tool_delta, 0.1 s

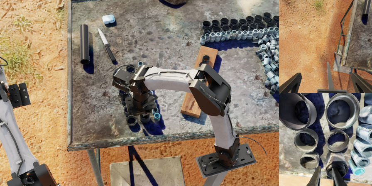R 5 1210 637, -1 100 0, 97 2 25, 22. L -403 959 550, -14 89 44, 95 0 31, 92. Camera 1255, 0 86 52, 100 0 0

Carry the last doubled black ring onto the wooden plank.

R498502501499499500499 L500500500500500500500
